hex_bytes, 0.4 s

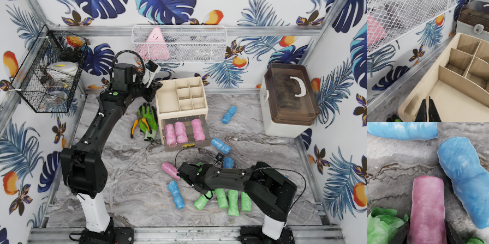R 131 922 344, 31 79 52, 81 6 -58, 44. L -93 648 617, 64 44 63, 69 4 -72, 5. Camera 944, 1 83 56, 100 -1 0

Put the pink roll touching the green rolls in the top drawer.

8098007FA8077F080BAEA7FC7F97FA7F28147F2F15
